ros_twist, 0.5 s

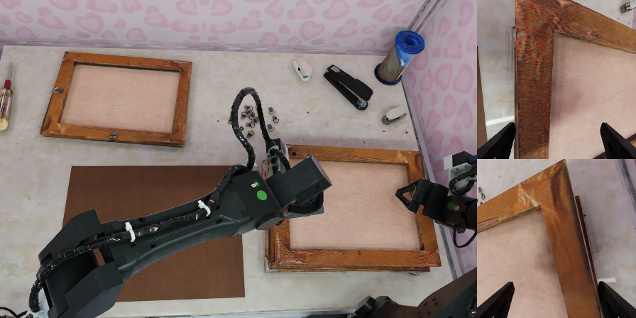R 244 -447 127, 48 21 -85, -26 -89 -37, 91. L 250 -172 137, 34 -42 -84, -1 -90 44, 91. Camera -8 11 863, 43 -10 -90, -4 -100 9

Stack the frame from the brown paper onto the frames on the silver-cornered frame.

right_twist: {linear: {x: -0.004, y: 0.005, z: -0.038}, angular: {x: 0.02, y: 0.02, z: 0.00}}
right_gripper: {position: 0.090}
left_twist: {linear: {x: -0.003, y: -0.016, z: -0.030}, angular: {x: -0.03, y: 0.00, z: -0.01}}
left_gripper: {position: 0.090}
